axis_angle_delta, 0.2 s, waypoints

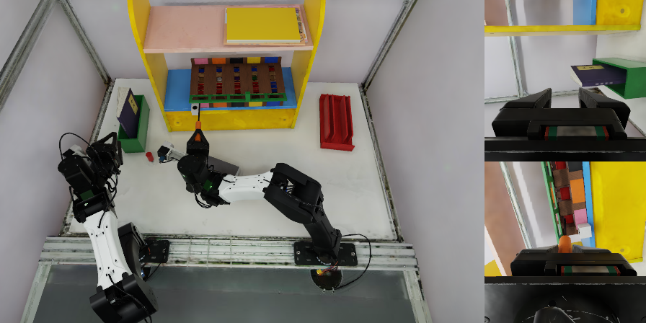R 323 111 211, 100 6 -4, -4 16 -99, 18. L 271 349 251, 98 -8 -16, -16 2 -99, 35. Camera -198 -24 969, 49 -1 -87, 1 -100 1

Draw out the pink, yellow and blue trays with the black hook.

right position: 2.5 0.4 1.1; rotation: -0.87 0.25 0.43 0.8; gripper: 0.0
left rotation: 0.68 -0.18 -0.71 0.1; gripper: 3.6
